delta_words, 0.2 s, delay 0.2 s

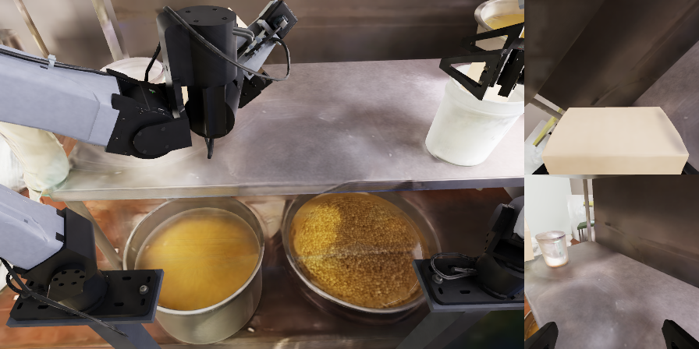R 310 221 485, -74 8 67, 67 -1 74, 91. L -51 201 473, 6 2 100, 66 75 -6, 76. Camera 471, -1 71 70, 100 2 0

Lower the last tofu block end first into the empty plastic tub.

R open 1 L left 12 up 20 away 18 tipaway 1 ccw 4 tipleft 27 close 4
